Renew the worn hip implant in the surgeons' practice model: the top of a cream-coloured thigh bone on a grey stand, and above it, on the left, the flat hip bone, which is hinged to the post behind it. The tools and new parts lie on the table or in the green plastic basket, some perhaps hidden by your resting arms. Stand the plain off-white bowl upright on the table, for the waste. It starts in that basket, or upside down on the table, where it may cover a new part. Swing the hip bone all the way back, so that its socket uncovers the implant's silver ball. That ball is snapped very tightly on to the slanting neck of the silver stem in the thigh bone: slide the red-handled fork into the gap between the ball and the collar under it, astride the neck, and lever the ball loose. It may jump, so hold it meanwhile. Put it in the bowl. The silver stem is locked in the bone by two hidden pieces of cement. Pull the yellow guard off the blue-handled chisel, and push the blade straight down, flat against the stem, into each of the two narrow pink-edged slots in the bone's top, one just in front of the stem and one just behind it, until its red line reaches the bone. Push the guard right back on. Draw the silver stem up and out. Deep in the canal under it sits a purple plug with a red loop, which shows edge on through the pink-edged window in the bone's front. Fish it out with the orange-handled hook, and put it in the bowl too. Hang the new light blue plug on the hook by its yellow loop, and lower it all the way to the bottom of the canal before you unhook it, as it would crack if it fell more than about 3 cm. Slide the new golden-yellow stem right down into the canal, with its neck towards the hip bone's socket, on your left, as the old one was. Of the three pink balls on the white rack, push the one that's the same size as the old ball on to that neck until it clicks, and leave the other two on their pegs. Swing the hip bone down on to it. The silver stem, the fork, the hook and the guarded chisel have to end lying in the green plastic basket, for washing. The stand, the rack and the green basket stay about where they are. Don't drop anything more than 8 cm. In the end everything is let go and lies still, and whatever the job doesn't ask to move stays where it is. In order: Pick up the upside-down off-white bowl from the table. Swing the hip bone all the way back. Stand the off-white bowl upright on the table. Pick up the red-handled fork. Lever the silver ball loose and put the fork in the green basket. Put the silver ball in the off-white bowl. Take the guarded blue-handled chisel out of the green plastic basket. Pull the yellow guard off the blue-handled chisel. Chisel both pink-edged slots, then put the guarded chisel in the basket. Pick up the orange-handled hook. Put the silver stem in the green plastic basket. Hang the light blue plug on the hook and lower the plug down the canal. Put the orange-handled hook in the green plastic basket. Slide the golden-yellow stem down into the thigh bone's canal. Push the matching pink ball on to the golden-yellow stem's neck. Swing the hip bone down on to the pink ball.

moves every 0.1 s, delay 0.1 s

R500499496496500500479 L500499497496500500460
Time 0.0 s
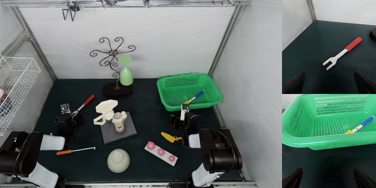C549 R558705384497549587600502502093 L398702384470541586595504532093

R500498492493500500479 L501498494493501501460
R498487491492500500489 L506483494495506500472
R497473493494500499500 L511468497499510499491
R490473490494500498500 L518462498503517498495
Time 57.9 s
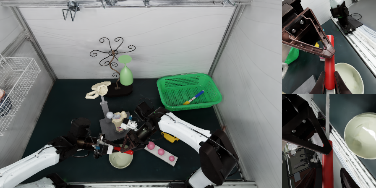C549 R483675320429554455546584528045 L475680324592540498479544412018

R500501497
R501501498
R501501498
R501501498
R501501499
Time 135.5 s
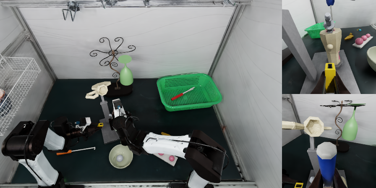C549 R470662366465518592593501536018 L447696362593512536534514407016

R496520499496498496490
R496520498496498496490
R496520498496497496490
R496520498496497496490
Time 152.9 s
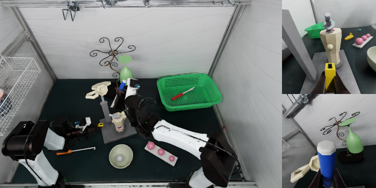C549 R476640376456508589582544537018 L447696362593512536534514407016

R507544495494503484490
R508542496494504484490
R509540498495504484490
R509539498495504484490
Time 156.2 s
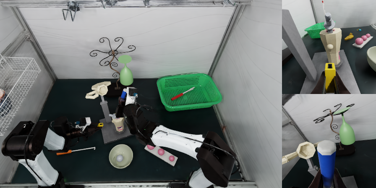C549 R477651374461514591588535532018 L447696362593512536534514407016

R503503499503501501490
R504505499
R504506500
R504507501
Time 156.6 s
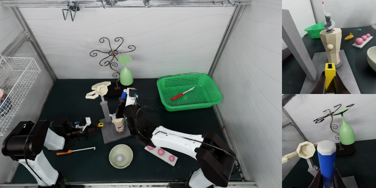C549 R478652373461513591588536532018 L447696362593512536534514407016

R505507501
R507505501502501499490
R509503502
R510503502502501497490
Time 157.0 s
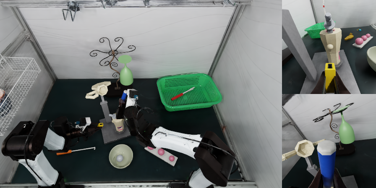C549 R478653373461513591588536532018 L447696362593512536534514407016

R510503502503501494490
R505502500504501490490
R500501497505501487490
R496501497506502485490
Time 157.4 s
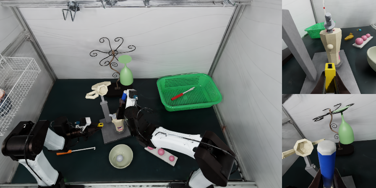C549 R478654373461513591589532533018 L447696362593512536534514407016

R494502497506503482490
R492503497506503481490
R491503497506503481490
R490503497506502483490
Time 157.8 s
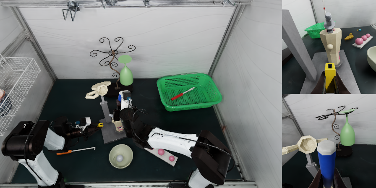C549 R474654372463513592592519534018 L447696362593512536534514407016

R489504497506502485490
R490507497505501489490
R492509498504501492490
R495507499503501496490
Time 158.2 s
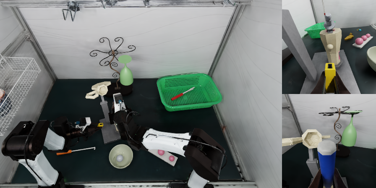C549 R469657370465514593594504535018 L447696362593512536534514407016

R498506499503501498490
R500504499
R501504499
R501506499
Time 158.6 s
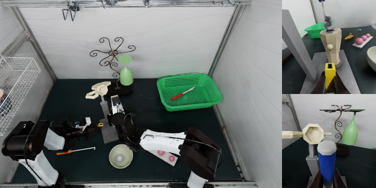C549 R468659370466514593594501534018 L447696362593512536534514407016

R501509499
R502510498501500500490
R502507499
R502504499
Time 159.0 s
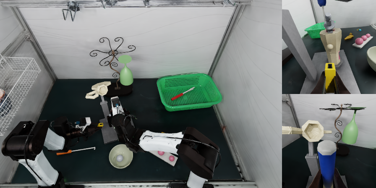C549 R468662370466514593594500534018 L447696362593512536534514407016

R502503499
R502503499
R502503499
R502503500
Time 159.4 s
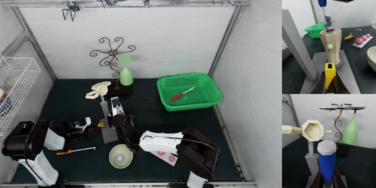C549 R468662370466513593594500534018 L447696362593512536534514407016

R501503500
R501503501
R501503501
R501503501
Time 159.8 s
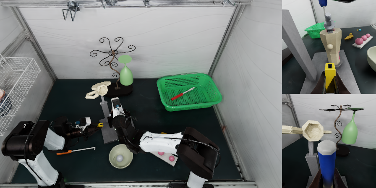C549 R469662370466512593594501534018 L447696362593512536534514407016

R500503500
R500503500
R500503500
R500502500
R500502500
R500502500
R500505500
R500508499498500497490
R500512499498500496490
R501516499497500495490
R501521499496500493490
R502525499495500492490
R502529499495500491490
R502533498494500490490
R502535498494499489490
R503535498493500488490
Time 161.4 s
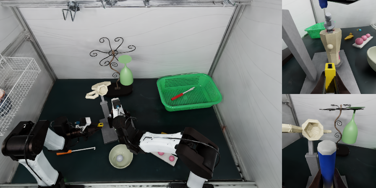C549 R469663370466512593594501534018 L447696362593512536534514407016

R503531498494500490490
R502529498494500491490
R502525499496500493490
R502522499497500494490
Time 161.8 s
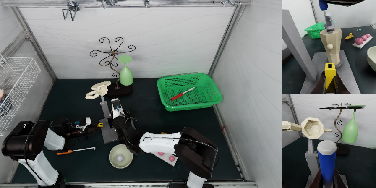C549 R469663370466512593594501534018 L447696362593512536534514407016

R501519499498500496490
R501514499499500498490
R501506500500500500490
R501498500
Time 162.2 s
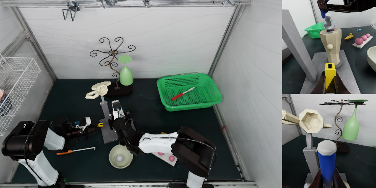C549 R469668370466514593594499535018 L447696362593512536534514407016

R501495500
R501495500501501502490
R501495500
R501495500
R501495501
R500495501
R500495500
R500495500
R500495500
R501495501
R500496501
R500496500
R500496500
R500496500
R500496501
R500496501
R500495501
R500492501
R500490501500500500490
R500489501
R500486501
R500483501501500501490
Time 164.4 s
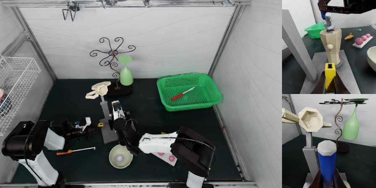C549 R469668370466514593594499534018 L447696362593512536534514407016

R501482501
R501482501
R501482500
R501482500
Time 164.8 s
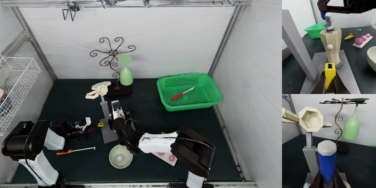C549 R468668370466515593594499534018 L447696362593512536534514407016

R501482500502500503490
R501482500502500503490
R501483500
R501483500502500503490
R501484500502500503490
R501489500
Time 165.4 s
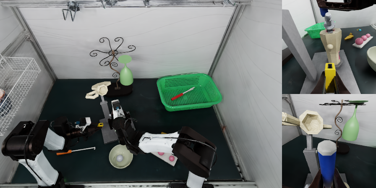C549 R469664370466512593594501534018 L447696362593512536534514407016

hold
R499508501
R498508501
R498508500
R498508500
R498508500
R498508500
R498508500
R498508500
R499507500
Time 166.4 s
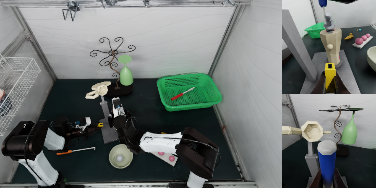C549 R469662370466511593594502534018 L447696362593512536534514407016

R499505500
R500502500
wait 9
R501501499499500498490 L500501500
R501500499 L500502500499500500490
R502495500498500497490 L503505497494500501490
R502490500498500496490 L505508494490500503490
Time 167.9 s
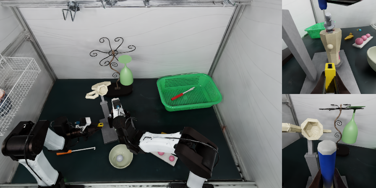C549 R469663370466512593594501534018 L447697362593512536534513407016

R503483500498501496490 L511507488485501505490
R504474500498501496490 L515504485483501507490
R505465499498501497490 L521500481481502509490
R507457498 L522499480478502510490
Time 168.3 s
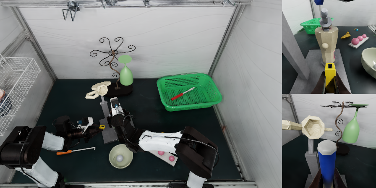C549 R468663371466516593594498535018 L450697359593519533533503406016

R510452496498502500490 L525497477476502512490
R513452495496503501490 L526496475474503513490
R526463491491505504490 L528495473473503514490
R539474487487507507490 L528494472472503514490
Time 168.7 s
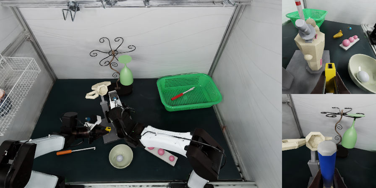C549 R468651371466518592594499535018 L459692352592532523527490404016

R536485487488506505490 L518498478478501511490
R540495484486506505490 L515498480480500510490
R541503484485507506490 L515496481481500510490
R545505484485508506490 L519490481483502509490
